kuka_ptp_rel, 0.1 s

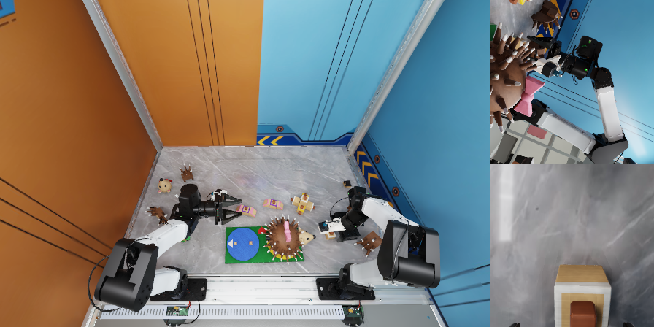R joints -14 83 44 -55 -9 -112, 199 -324 42, -3 17 -98, 99 14 -1, 61. L joints -13 75 26 32 71 -99, 234 84 204, 9 -99 -9, 42 -5 91, 56. Camera -124 56 884, 65 0 -76, 0 -100 -1

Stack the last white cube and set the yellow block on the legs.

R: PTP_REL {A1 0.24, A2 0.29, A3 -0.53, A4 0.92, A5 0.07, A6 0.18}
R: GRIP(61.3)
L: GRIP(55.0)
